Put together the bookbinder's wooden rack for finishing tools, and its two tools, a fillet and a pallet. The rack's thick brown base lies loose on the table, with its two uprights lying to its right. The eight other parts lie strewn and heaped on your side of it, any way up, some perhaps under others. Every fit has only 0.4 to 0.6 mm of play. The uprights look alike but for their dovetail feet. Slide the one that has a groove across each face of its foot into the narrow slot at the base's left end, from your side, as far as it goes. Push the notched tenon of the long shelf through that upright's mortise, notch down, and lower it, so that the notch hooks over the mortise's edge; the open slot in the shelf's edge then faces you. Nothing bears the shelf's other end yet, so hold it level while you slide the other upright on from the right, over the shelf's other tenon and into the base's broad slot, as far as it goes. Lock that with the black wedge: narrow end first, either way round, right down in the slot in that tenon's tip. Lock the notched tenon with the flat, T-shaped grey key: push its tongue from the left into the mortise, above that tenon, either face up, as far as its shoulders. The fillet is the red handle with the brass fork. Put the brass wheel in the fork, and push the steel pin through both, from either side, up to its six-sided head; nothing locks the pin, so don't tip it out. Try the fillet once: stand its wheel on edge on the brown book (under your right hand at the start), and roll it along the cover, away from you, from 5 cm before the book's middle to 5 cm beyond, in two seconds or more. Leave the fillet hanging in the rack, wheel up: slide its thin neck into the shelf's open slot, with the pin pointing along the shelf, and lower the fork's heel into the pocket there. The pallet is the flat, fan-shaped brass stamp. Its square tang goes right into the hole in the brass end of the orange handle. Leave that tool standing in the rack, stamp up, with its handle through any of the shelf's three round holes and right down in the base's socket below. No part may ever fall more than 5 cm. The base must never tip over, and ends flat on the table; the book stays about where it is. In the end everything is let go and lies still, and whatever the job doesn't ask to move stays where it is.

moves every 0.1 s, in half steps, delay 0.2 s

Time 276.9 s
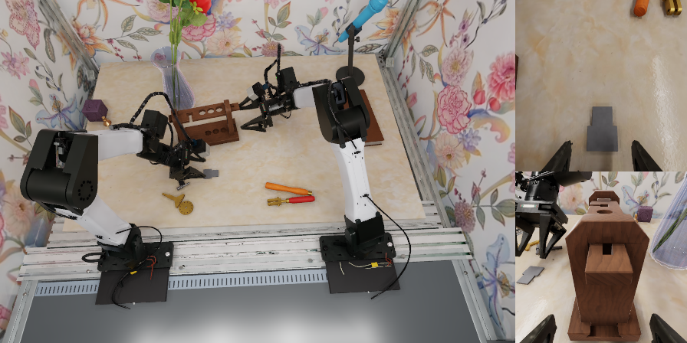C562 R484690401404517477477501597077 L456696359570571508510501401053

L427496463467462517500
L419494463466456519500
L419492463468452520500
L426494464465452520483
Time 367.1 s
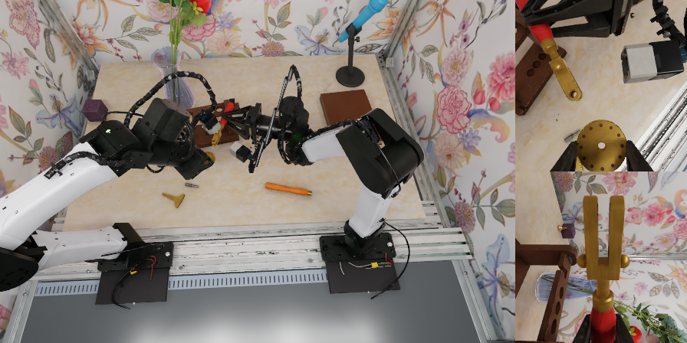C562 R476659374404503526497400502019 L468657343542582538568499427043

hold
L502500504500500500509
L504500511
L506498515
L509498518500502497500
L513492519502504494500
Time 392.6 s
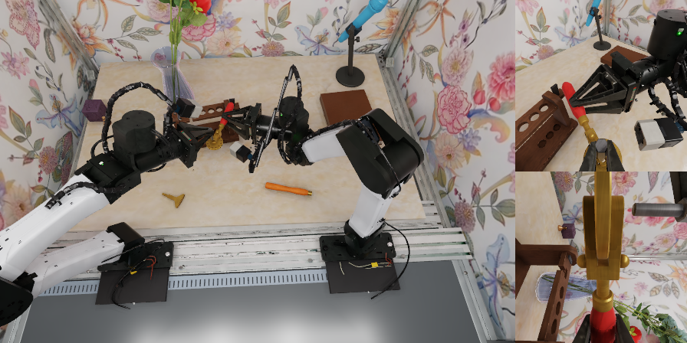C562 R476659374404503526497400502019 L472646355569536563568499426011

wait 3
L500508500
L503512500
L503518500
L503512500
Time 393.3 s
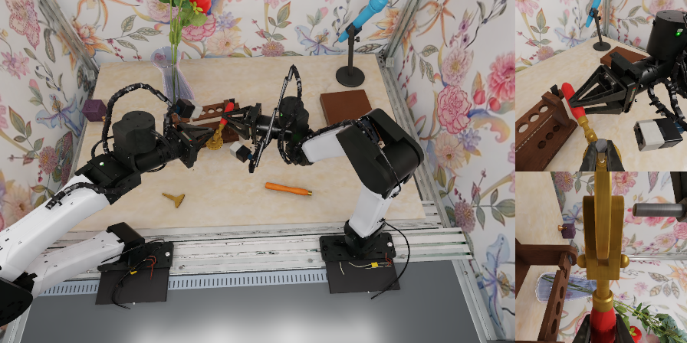C562 R476659374404503526497400502019 L472647355569536563567499426011

L502506501
hold
hold
hold
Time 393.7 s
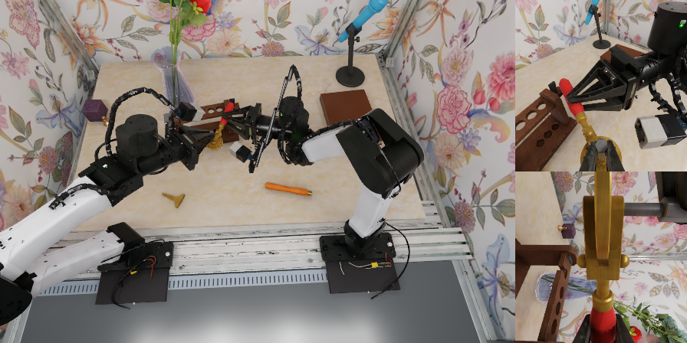C562 R476659374404503526497400502019 L472648355569536563567499426011

L500504500
L500508500
L500512500
L500512500
L500510500
L502510501
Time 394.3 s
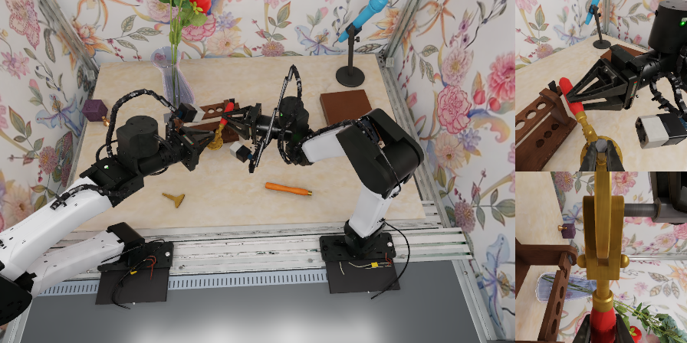C562 R476659374404503527497400502019 L472649355569535563568500426011

L500510500
L502506501
L502506501
L502504501
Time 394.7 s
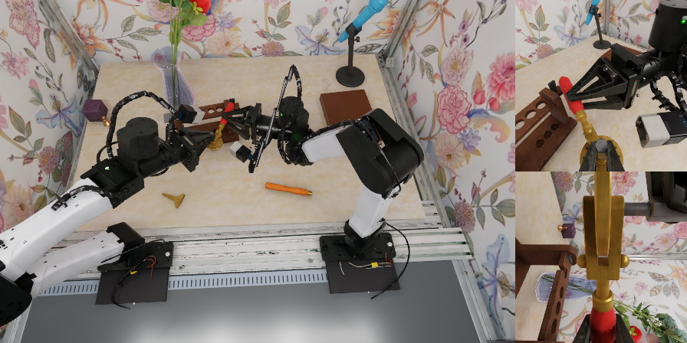C562 R476659374404503527497400502019 L472650355569536563568499426011

L502504501
hold
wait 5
L500500500502502501514
L500500500502502501512
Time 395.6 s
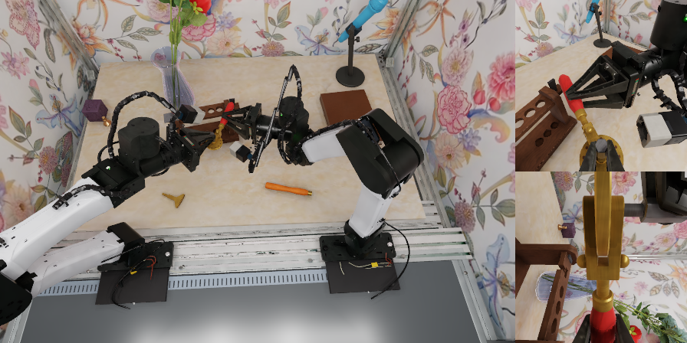C562 R476659374404503527497400502019 L472651355569536563568499427011

L500498500502500501506
hold
hold
hold
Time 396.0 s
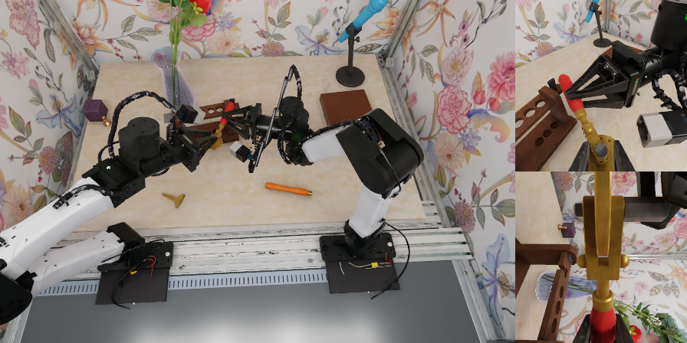C562 R476659374404503527497400502019 L473651355569537563568499426022

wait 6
L497472500
L494448501
L465444507496486502500
L439458514491474505500
L412492518481464510500
L402512517477458512500
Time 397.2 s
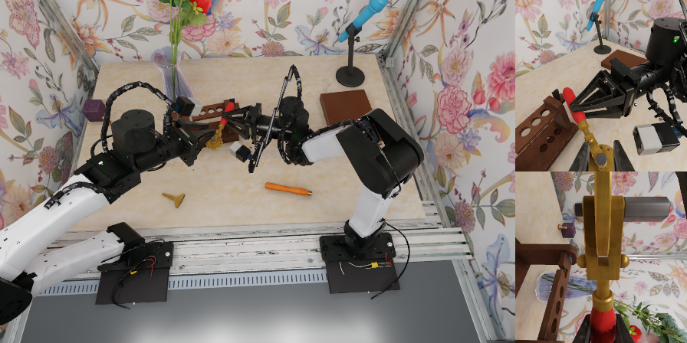C562 R476659374404503527497400502019 L470641356567534566570501428022

L401518516476456514500
L401518516475456511500
R523506501489512501490 L399512518475454511500
R543512502477524502490 L398512516477454509500
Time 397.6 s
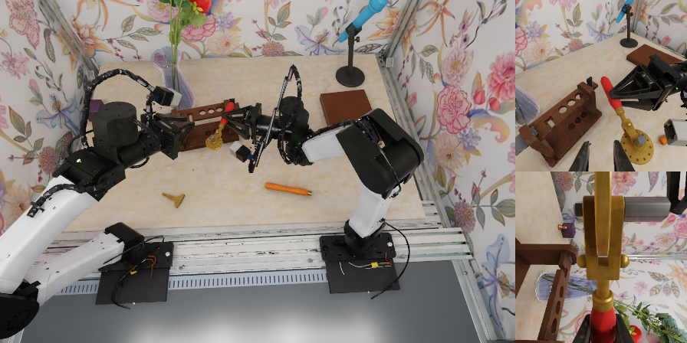C562 R476659374404503527497400502019 L454641360548544576584500446022

R563516503466534503490 L430512506481468507500
R571512512463542503490 L459516499486482504500
R574514520461546504490 L483516496489492501500
R576524522456548503490 L488510498492494501500
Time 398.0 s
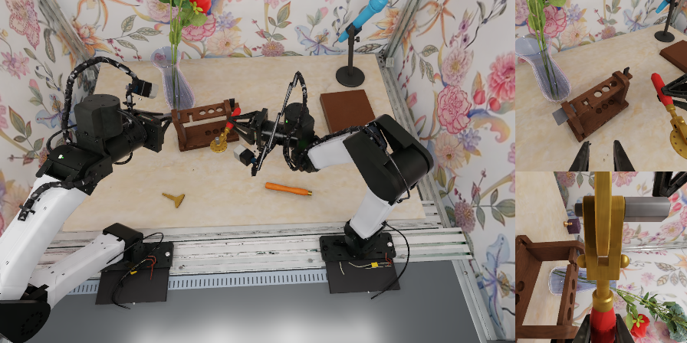C562 R483660372407506536499401513019 L445641362536549579591501459022

R577532520455548501490 L490508499493494499500
R578538519452548501490 L490504499496494499500
R580538517452548501490 L492500501497494497500
R581540518452548501490 L494500501
